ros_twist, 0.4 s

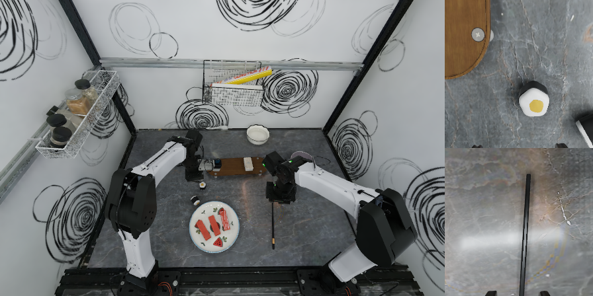R 263 -158 86, 2 0 -100, -15 -99 0, 31. L 376 156 91, 12 -18 -98, -99 -10 -10, 49. Camera -57 67 800, 64 -2 -77, -1 -100 1

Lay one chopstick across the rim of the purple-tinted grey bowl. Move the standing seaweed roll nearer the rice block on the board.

right_twist: {linear: {x: -0.017, y: -0.005, z: 0.002}, angular: {x: 0.01, y: 0.04, z: -0.01}}
right_gripper: {position: 0.030}
left_twist: {linear: {x: -0.001, y: -0.013, z: -0.001}, angular: {x: -0.09, y: 0.05, z: 0.06}}
left_gripper: {position: 0.050}
